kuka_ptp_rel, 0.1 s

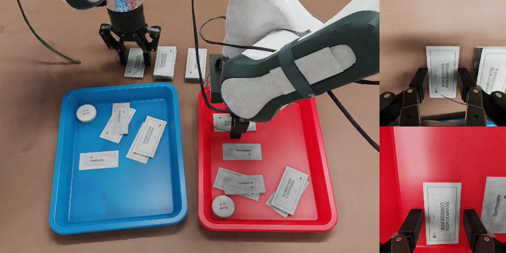R joints 53 30 -8 -117 7 147 130, 420 -100 13, 0 0 -100, -100 0 0, 55. L joints -17 50 -20 -83 19 130 -38, 603 135 14, 0 0 -100, -8 -100 0, 46. Camera -3 -5 702, 51 1 -86, 0 -100 -1

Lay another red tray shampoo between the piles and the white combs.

R: PTP_REL {A1 -0.02, A2 -0.06, A3 0.04, A4 -0.12, A5 0.02, A6 0.25, A7 0.07}
R: GRIP(53.7)
L: GRIP(37.1)
